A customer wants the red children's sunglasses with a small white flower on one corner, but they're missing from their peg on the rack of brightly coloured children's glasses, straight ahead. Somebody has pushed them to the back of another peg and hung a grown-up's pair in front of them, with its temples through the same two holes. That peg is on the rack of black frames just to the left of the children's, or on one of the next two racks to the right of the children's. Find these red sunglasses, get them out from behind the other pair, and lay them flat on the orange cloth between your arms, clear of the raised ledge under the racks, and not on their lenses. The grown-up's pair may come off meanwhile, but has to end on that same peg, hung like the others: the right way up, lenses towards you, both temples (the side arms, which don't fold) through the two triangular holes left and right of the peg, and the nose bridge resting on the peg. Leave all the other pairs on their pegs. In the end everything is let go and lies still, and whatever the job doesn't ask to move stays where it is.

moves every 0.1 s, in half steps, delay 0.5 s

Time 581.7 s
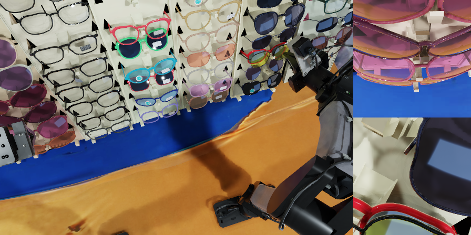C570 R577641346458534584577465553000 L415623281488589544595498530092

R496484501507496504500
R497480503507496504500
R496478505510496503500
R497482503508496502500
R497484503506498502500
R499490504
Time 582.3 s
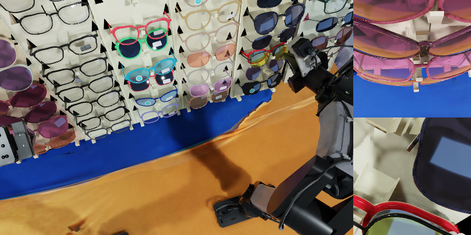C570 R577641346458533584578465553000 L415623281488589544595498530092

R503494505503502499500
R503496503
R501496503
hold
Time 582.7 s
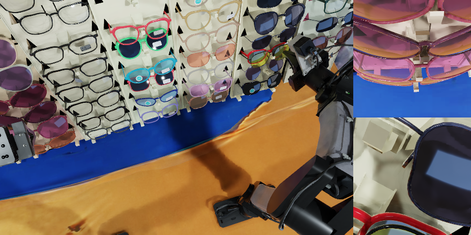C570 R577639347456531585577465553000 L415623281488589544595498530092

hold
R504498501
R504498501
hold
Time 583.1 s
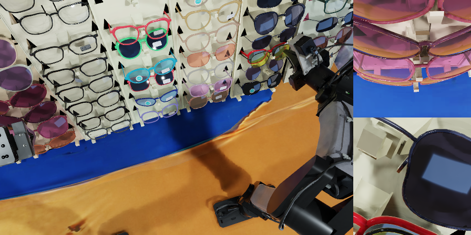C570 R577639347457530585578464552000 L415623281488589544595498530092

R502498492498500499540
R502498486498498499540
R507496473497496501540
R507494458496494501540
R512490447495490503534
R512484443496486501515
R512474456498484499500
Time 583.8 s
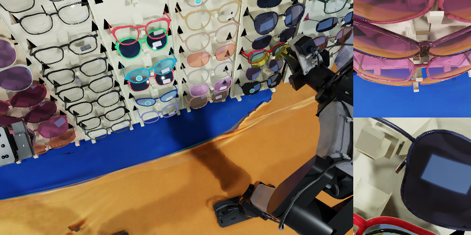C570 R577639347457530585578464552038 L415623281488589544595498530092

R510474469498484499500
R497488495497486501500
R491504510496490505500
R488506513498494506500
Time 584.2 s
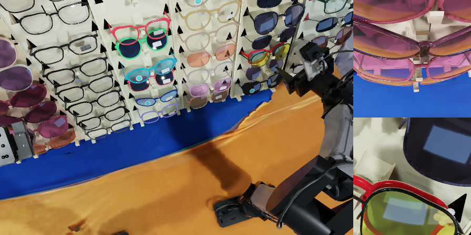C570 R581641341457533584578467553080 L415623281488589544595498530092

R485502514501496504500
R483502520
R483506520
R486510519
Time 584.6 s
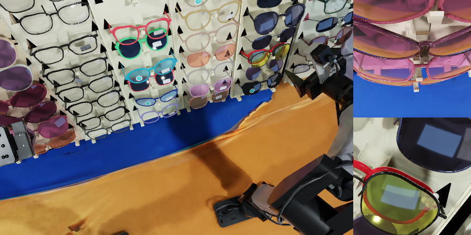C570 R584638340455534583575465556080 L415623281488589544595498530092

R491512514
R489514513495498503500
R489518513493498502500
R490518512493498502500
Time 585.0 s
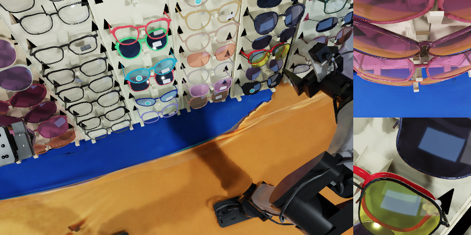C570 R582638342453532582575465556080 L415623281488589544595498530092

R495516509493500502500
R500512506
R501512504
R501512504
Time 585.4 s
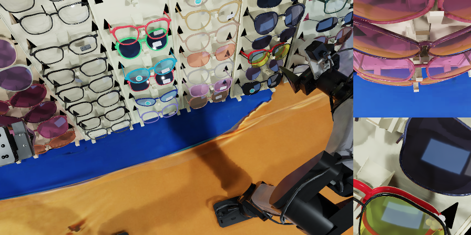C570 R580638343452531582574465557080 L415623281488589544595498530092

R501512504
R501512504
R501512504
R499510504
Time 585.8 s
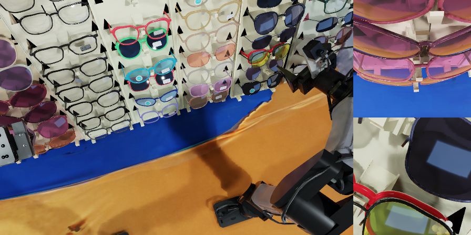C570 R580639344451532581574466558080 L415623281488589544595498530092

R499506504
hold
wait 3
R499498502
R498498506
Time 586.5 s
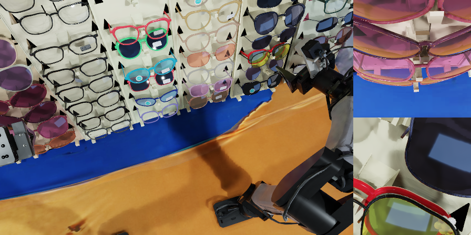C570 R580640344451533581574467558080 L415623281488589544595498530092

R496496511
R493494515
R494492519503502499500
R496490520505502497500
R499490516505502497500
R500496515
R497500516
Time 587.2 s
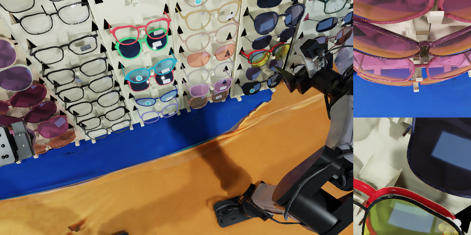C570 R578641345451534580575469559080 L415623281488589544595498530092

R498500512
R499502508
R500504506
R501504504
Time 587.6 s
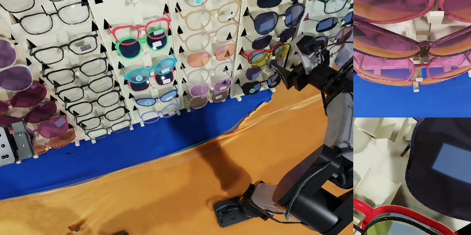C570 R577641347451534580575469559080 L415623281488589544595498530092

R499504502
R500506500
R500506500
R500506500
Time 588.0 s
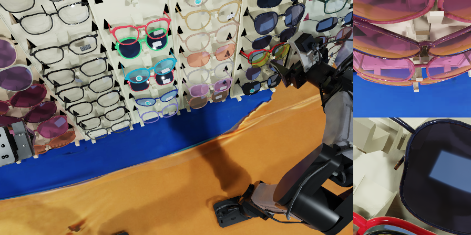C570 R577640349451533581575468558080 L415623281488589544595498530092

R500504500
R500504500
hold
hold
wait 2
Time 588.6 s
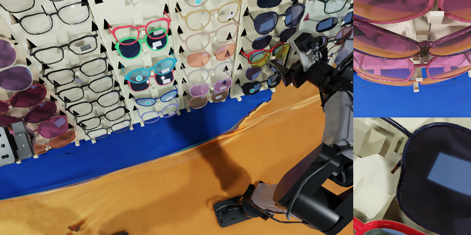C570 R576641349451533581575468558080 L415623281488589544595498530092

hold
hold
hold
R500500500500500500494
